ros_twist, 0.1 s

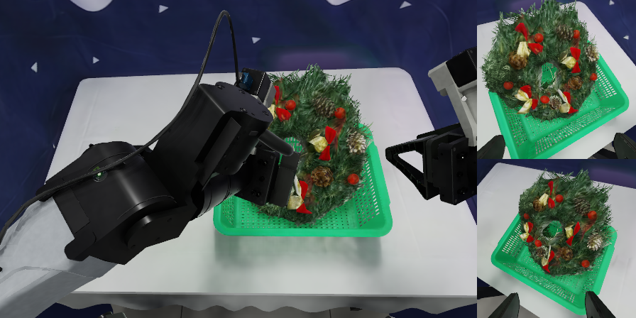R 231 -200 351, 62 42 -66, 45 -88 -14, 55. L 245 -10 312, 62 -42 -66, -43 -89 15, 92. Camera 3 5 701, 52 3 -85, 2 -100 -3

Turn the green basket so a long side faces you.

finished: true
